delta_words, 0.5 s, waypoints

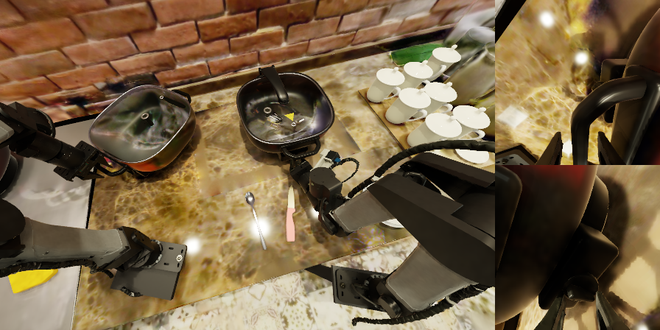R 136 536 274, -22 37 90, 57 80 -19, 32. L -475 453 216, 4 100 8, 47 -8 88, 35. Camera 567, -5 90 44, 100 6 0

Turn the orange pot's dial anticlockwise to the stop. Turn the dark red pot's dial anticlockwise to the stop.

R up 2 away 1 tipaway 2 ccw 2 tipright 7 open 13 L right 1 down 5 near 1 tipright 1 close 1
